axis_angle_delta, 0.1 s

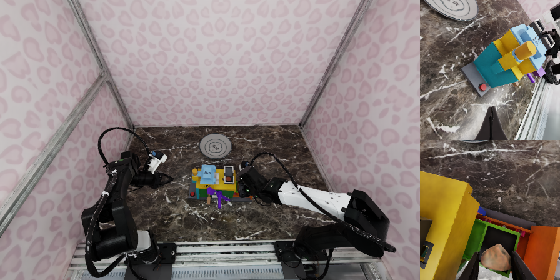R 253 -91 90, 53 21 -82, 24 -97 -10, 32. L 252 233 167, 24 -78 -57, -58 -59 56, 0. Camera -140 64 874, 66 -1 -75, -2 -100 0

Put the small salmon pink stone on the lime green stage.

right position: 0.5 0.1 -0.5; rotation: -0.30 -0.50 0.81 0.8; gripper: 2.7
left position: 0.0 0.0 0.0; rotation: -0.38 -0.76 -0.53 0.1
